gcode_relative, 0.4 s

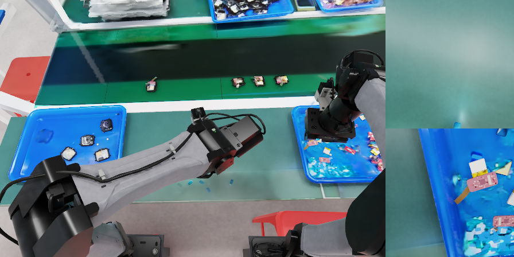R 274 -290 112, 5 -1 -100, -14 -99 0, 42. L 229 4 99, 38 12 -92, 25 -97 -2, 44. Camera -3 0 702, 46 5 -89, 2 -100 -5

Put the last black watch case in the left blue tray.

T2 G91 G1 X28.2 Y93.8 Z-4.5 A-2.3 B4.5 C3.4 S38.9
